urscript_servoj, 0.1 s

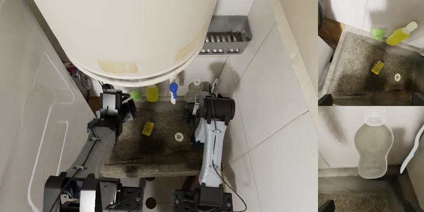R joints -1 151 40 83 -2 -2, 433 -159 139, 88 2 -47, 2 -100 1, 84. L joints 0 70 32 -15 -3 -22, 307 162 329, 60 5 -80, 32 -93 19, 92. Camera -42 4 1097, 44 1 -90, 6 -100 1
servoj([-0.0208, 2.6395, 0.7011, 1.4452, -0.0339, -0.0336]) # right
rq_move(24) # right
servoj([-0.0041, 1.2247, 0.5635, -0.2639, -0.0494, -0.3824]) # left
rq_move(0) # left

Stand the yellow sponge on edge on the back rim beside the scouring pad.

servoj([-0.0312, 2.6314, 0.6988, 1.4276, -0.0612, -0.0441]) # right
rq_move(23) # right
servoj([-0.0657, 1.4065, 0.5418, -0.1682, -0.1130, -0.5935]) # left
